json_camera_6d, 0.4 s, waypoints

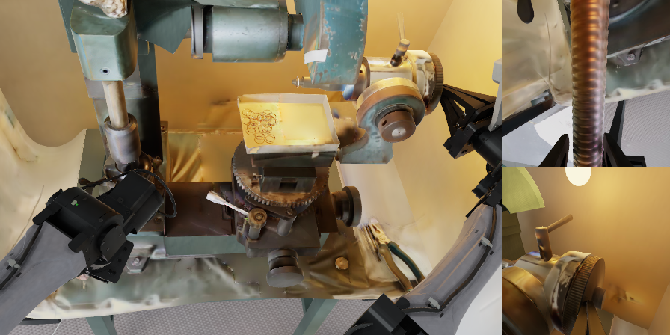R 291 -111 666, -48 -73 49, 87 -34 36, 0. L -267 146 737, -40 27 88, 86 43 27, 35. Camera 907, 11 -60 -79
{"right": {"position": [0.291, -0.111, 0.666], "rotation": [0.098, -0.596, -0.797, 0.871, -0.336, 0.359], "gripper": 0.000}, "left": {"position": [-0.267, 0.146, 0.737], "rotation": [0.309, -0.861, 0.404, 0.862, 0.433, 0.265], "gripper": 0.035}}

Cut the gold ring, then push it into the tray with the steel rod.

{"right": {"position": [0.254, -0.148, 0.670], "rotation": [0.102, -0.584, -0.805, 0.723, -0.513, 0.463], "gripper": 0.000}, "left": {"position": [-0.267, 0.146, 0.737], "rotation": [0.309, -0.861, 0.403, 0.862, 0.433, 0.265], "gripper": 0.035}}
